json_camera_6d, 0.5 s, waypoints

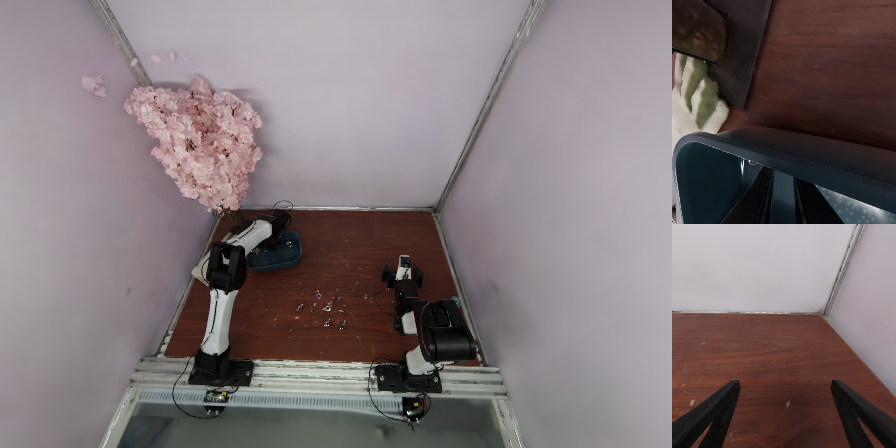R 255 164 921, 16 -60 78, 99 6 -16, 93. L -318 108 1078, -41 41 82, 90 6 42, 19. Camera 930, -1 -63 -77
{"right": {"position": [0.255, 0.164, 0.921], "rotation": [-0.050, -0.795, -0.604, 0.985, 0.060, -0.160], "gripper": 0.093}, "left": {"position": [-0.318, 0.108, 1.078], "rotation": [-0.126, -0.911, 0.393, 0.905, 0.057, 0.422], "gripper": 0.019}}

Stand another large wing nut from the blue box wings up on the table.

{"right": {"position": [0.255, 0.164, 0.921], "rotation": [-0.050, -0.795, -0.605, 0.985, 0.060, -0.160], "gripper": 0.093}, "left": {"position": [-0.318, 0.112, 1.082], "rotation": [-0.126, -0.911, 0.393, 0.904, 0.058, 0.424], "gripper": 0.020}}
